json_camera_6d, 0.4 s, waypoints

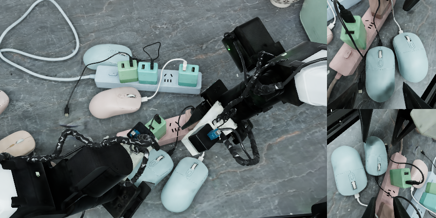R 53 40 701, -66 45 60, -58 -81 -2, 25. L -51 119 703, 47 -1 88, 70 61 -37, 72. Camera 724, 0 -50 -87
{"right": {"position": [0.053, 0.040, 0.701], "rotation": [-0.477, 0.366, -0.799, -0.582, -0.813, -0.025], "gripper": 0.025}, "left": {"position": [-0.051, 0.119, 0.703], "rotation": [0.532, -0.794, -0.293, 0.702, 0.608, -0.372], "gripper": 0.072}}

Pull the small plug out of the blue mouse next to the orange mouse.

{"right": {"position": [0.053, 0.040, 0.701], "rotation": [-0.477, 0.366, -0.799, -0.582, -0.813, -0.025], "gripper": 0.026}, "left": {"position": [-0.049, 0.136, 0.735], "rotation": [0.534, -0.794, -0.292, 0.702, 0.608, -0.371], "gripper": 0.072}}
